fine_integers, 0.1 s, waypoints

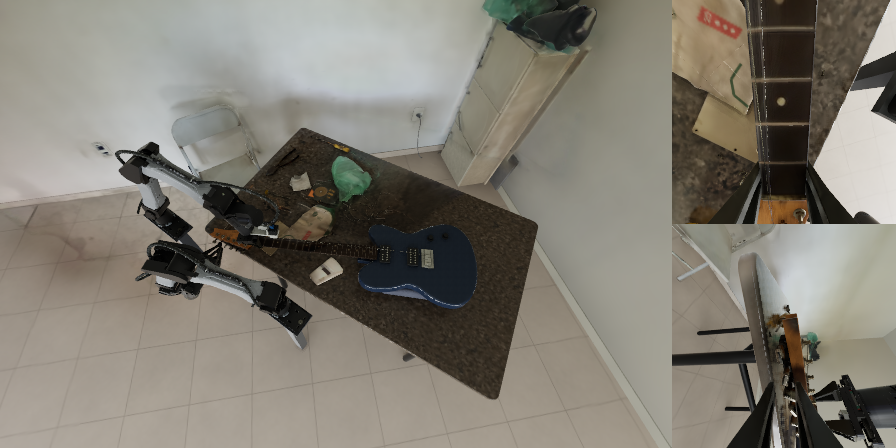R 34 30 19, 96 26 -7, 10 -9 99, 22. L 138 -103 62, 15 -29 -95, -89 -45 0, 40. Camera -112 -614 988, 43 30 -85, 58 -82 1
3414,2969,1898,12113,14202,14350,2235,13786,-10292,6230,25007,-15440,4180,4030

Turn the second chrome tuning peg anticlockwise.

4009,4025,2012,13714,13385,15558,2211,13795,-10286,6210,24981,-15390,4232,3032
